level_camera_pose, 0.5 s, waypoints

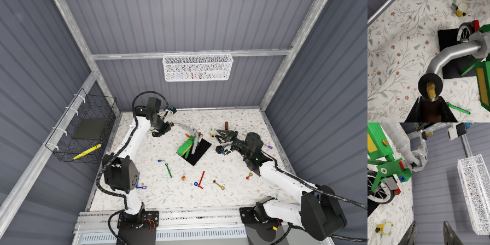R 172 659 465, -72 13 68, 9 -95 28, 34. L -97 682 521, 36 86 36, 70 1 -72, 23. Camera 898, -1 77 64, 100 1 0
R543665366428513568509405528034 L476670380536586536570501428023

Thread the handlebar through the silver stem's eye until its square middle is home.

R543665366428513568509404528034 L479671382540586530560500420000
